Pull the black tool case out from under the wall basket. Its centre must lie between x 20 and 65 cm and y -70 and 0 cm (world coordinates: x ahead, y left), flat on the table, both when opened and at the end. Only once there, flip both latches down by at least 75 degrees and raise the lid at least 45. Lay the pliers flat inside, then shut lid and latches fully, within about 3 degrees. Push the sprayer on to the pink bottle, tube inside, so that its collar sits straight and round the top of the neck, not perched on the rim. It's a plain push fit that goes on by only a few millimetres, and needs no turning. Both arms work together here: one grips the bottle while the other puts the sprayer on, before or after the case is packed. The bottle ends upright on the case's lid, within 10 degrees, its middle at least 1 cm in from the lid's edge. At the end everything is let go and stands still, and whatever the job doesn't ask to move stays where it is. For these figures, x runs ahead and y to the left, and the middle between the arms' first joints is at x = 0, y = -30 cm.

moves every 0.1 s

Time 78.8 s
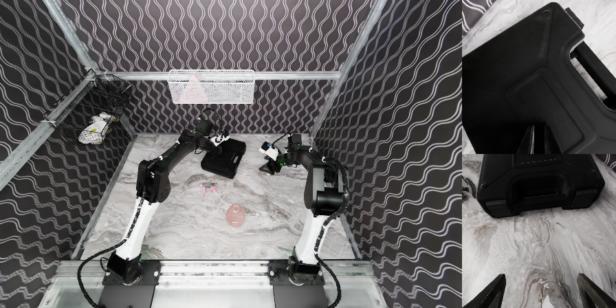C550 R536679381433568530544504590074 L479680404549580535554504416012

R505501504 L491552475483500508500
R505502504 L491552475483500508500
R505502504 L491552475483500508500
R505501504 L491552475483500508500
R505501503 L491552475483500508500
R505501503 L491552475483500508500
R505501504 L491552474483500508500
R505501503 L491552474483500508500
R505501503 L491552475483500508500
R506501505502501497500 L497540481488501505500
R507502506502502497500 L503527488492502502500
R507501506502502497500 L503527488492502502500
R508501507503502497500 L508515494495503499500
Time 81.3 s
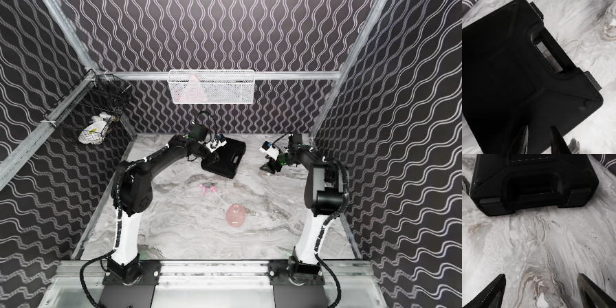C550 R537679382435569532545502589074 L477672386552579533554500416027

R501501500500500500500 L506459484518494485512
R501501500 L502463481517493486507
L503459481518493486513
L505454482519494485512
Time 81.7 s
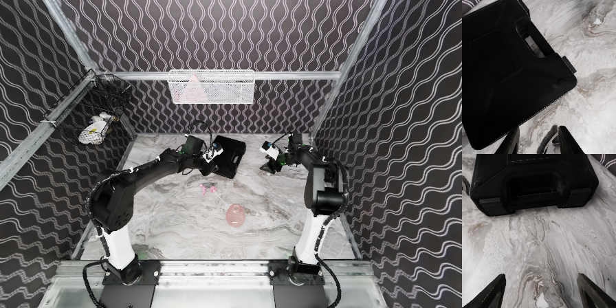C550 R537679382435569532545501589074 L474672373555573540557502418045

L505455481518494484507
R489496493497503497495 L505457480517494484512
R476491487495506494495 L504459480516494484512
R466485481493509491500 L504461478515494485507
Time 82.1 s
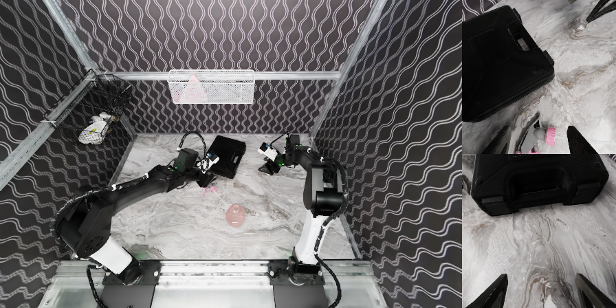C550 R533681379437572529547505588070 L473669360559566547560503420059

R472480486496508491500 L505462489513495487500
R477472493498511491494 L504462488513494486512
R480474495497513490494 L503464484513494486512
R477474494495515489500 L500468473513494486507
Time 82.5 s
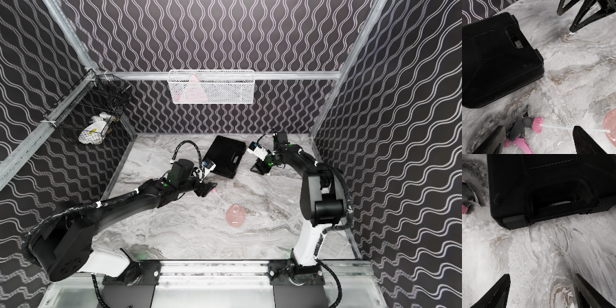C550 R523676375445579528552506585065 L472668350561560552563504422071

R469472491495514489494 L502465470513494485513
R469471490495515489494 L502462472514493483512
R475474490495516490500 L502463476513493483507
R476485488493516488493 L505466476512492484510
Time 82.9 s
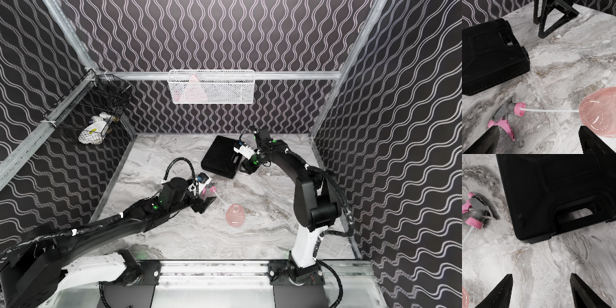C550 R510672371455586525559507580058 L471666336564551557564504424085

R475494487491517487493 L508469476511492484510
R479499490492515488500 L509471482509492485506
R477505489491515488500 L511474482509492485500
R476508487490516486500 L514474481508491484500
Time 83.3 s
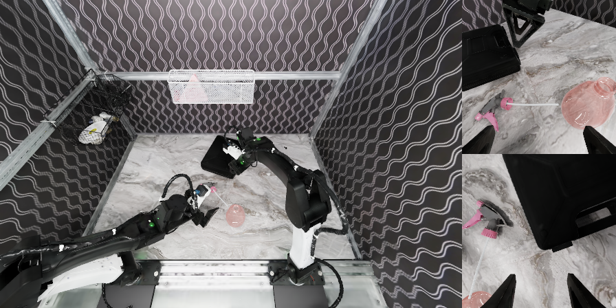C550 R500671367466592521568508573053 L474666324566545560566504425092

R483505490493513489500 L512475487507492486500
R481504489494513489500 L515481489506492487500
R484506489494514489500 L518486491506490488500
R486506494495512490500 L518490491505492489500
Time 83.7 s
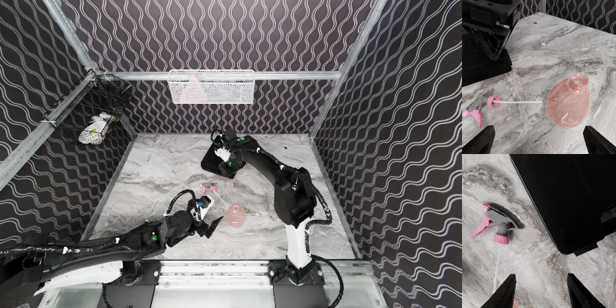C550 R491673363476596516574507566053 L479667316566541562567505426092

R481511490494511490500 L522491487504492490500
R480515488493511489500 L523486488505491487500
R487511492496510491500 L520481492505492487500
R487513491496509491500 L520481492504492487500
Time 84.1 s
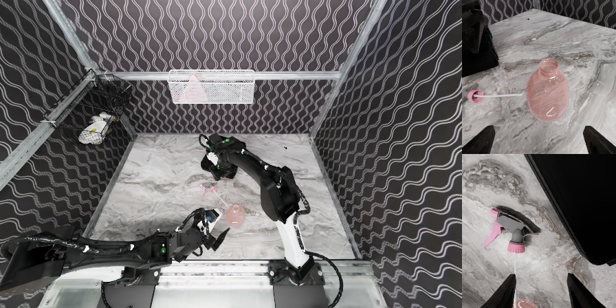C550 R483678360483598510579507561053 L484672309565540564568507427092

R490511491496509491500 L518479495504491486500
R488510495497509492500 L521481492504493487500
R492508495498507493500 L519479495503494487500
R495507495498506493500 L514475503503494487500
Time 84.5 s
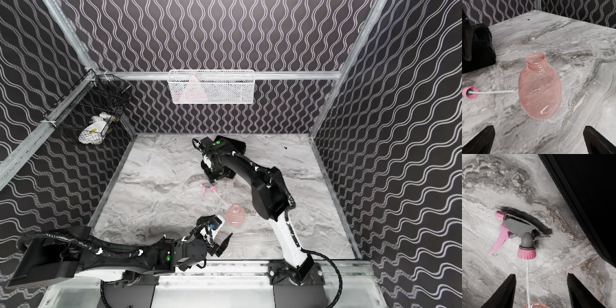C550 R479681357489599506583506556053 L486674305564538567570508429092

R496505496499505493500 L510474506502494488500
R494505498500505494500 L509477506502495489500
R495506496500504494500 L509479505501497490500
R496506496500504494500 L509480504501497491500
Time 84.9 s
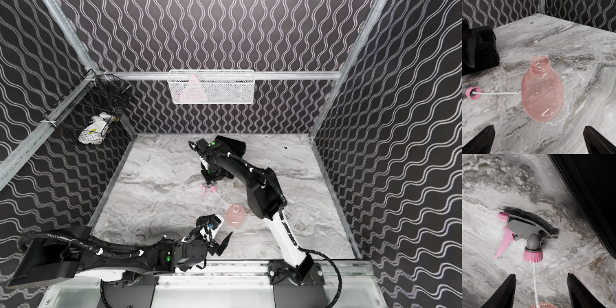C550 R476683356492600503585506553053 L486673305563537569572508431092

R497504498500503494500 L509482504501498491500
R496504499500503494500 L508482504501498492500
R497504498500503495500 L508483504501498492500
R500503498501502495500 L508483503501498492500
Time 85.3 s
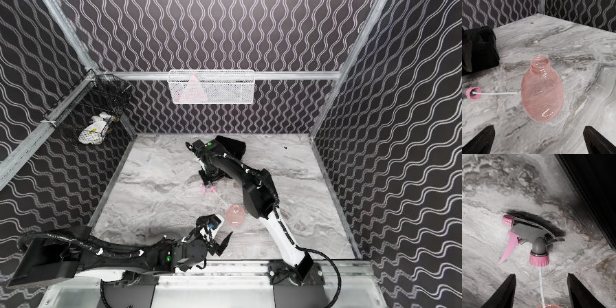C550 R474684356493600501586505551053 L486673305563537569572508431092

R503502498501502495500 L508483503501498492500
R503500501502501496500 L508483504501498492500
R502500502502501496500 L508483504501498492500
R502501502502501496500 L508483504501498492500
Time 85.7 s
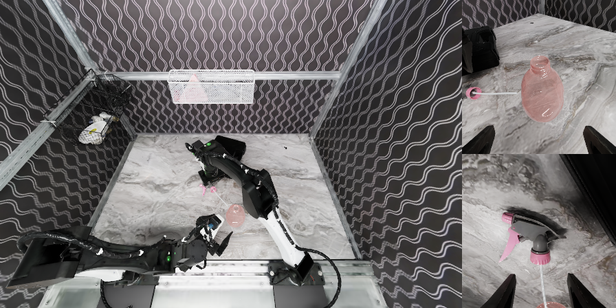C550 R474684355494600500586505550053 L486673305563537569572508431092

R502501502503501497500 L508483503501498492500
R503501501503501497500 L508483504501498492500
R503501501503500497500 L507484503501498493500
R503499502503500497500 L507485503501498493500
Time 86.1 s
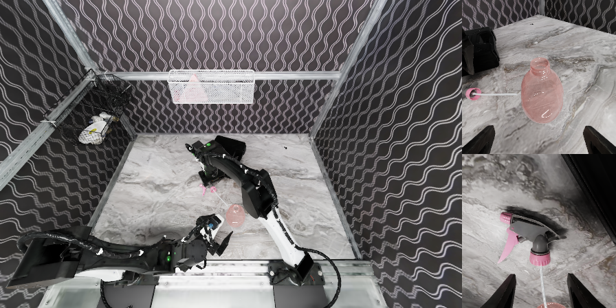C550 R474685355495600500587505550053 L486673305563536569572507431092

R502498503503500497500 L507485503501498493500
R502498503503500497500 L507485503501498493500
R502497503503500497500 L507485503501498494500
R502498502503500497500 L507486503500498494500
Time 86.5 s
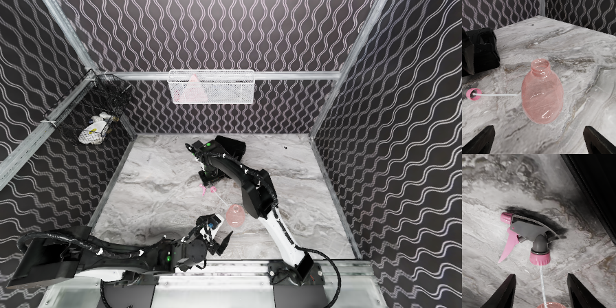C550 R474685355495600500587505550053 L487673305563536569572507431092

R502499502503500497500 L507486503500498494500
R502499502503500497500 L507486503500498494500
R502499502503500497500 L507486503501498494500
R502499502503500497500 L507486503501498494500
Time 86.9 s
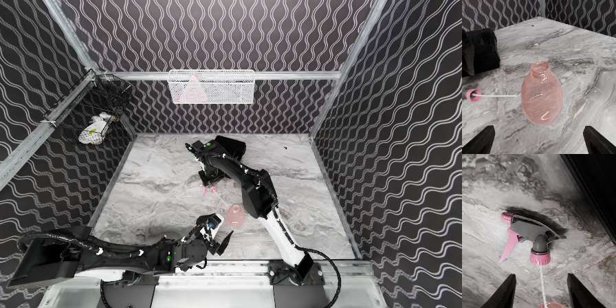C550 R474685355495600500587505550053 L487672305563535570572506431092

R502499502503500497500 L505488502501499495500
R502499502503500497500 L505490502500499495500
R502499502503500497500 L505490502500499495500
L505490502500499495500
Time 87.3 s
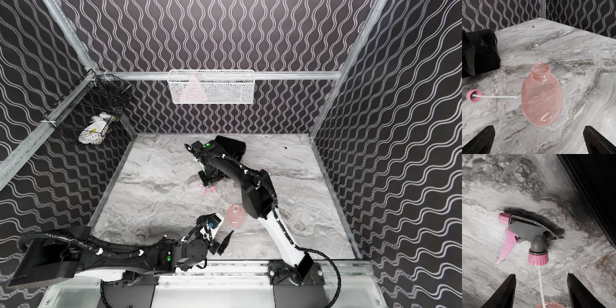C550 R474685355497600502586502550053 L487672306563535570573506432092

L505490501500499496500
L505490501500499496500
L504491501501499496500
L503494501501499497500
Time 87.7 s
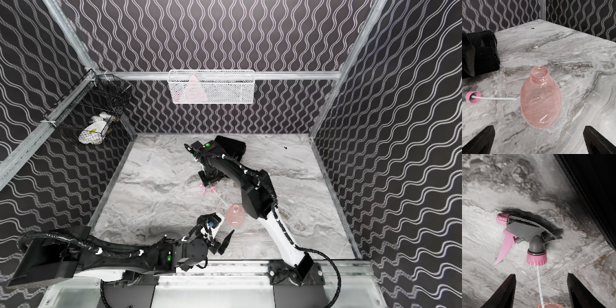C550 R475685355498600503587501550053 L488671306563534570573505432092

L502494501
L502495501
L502495501
L502495501
R496510499500501502500 L507501507502501496500
R494521498500501503500 L511507512504501494500
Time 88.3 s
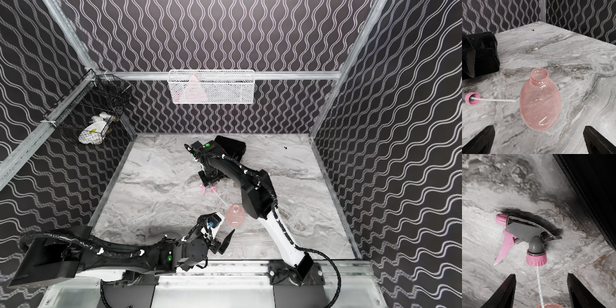C550 R475685356498600503587500550053 L488670306563533570573504432092

R494532497499501503500 L516510515505502493500
R494532497500501503500 L516508515506502493500
R492526502501500504500 L519499514506503491500
R492524503501500504500 L522493514507503489500
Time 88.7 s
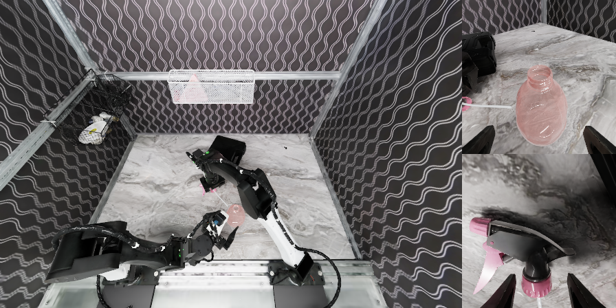C550 R475696354499600501587500549053 L493677311564528572574505432092

R493514504501500504500 L520495514506502490500
R496511502 L518497512506502491500
R498508500 L513495508504502492500
R499507499499500500500 L510496506504502494500
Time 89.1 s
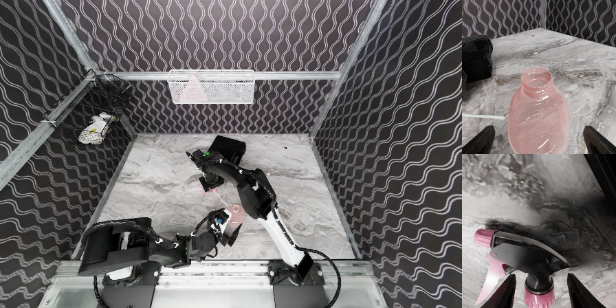C550 R474697355497600504587501549053 L496680314565523572574504432092

R500506498 L508497505503501495500
R500505498 L508500505503501496500
R500505497 L506500504502501497500
R500504498 L505500504502501497500
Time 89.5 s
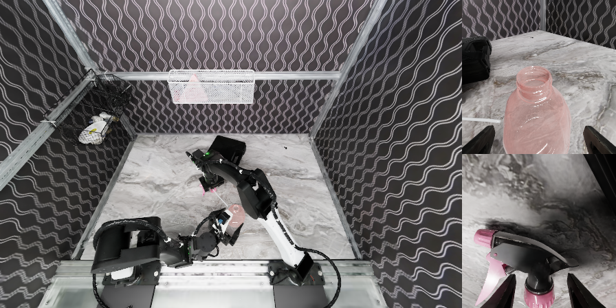C550 R474697355497600504587501549053 L498682315565521573574504433092

R500504498 L505500504502501497500
R500503498 L505503504502501498500
R500502498 L504505504
R499502498 L504502504
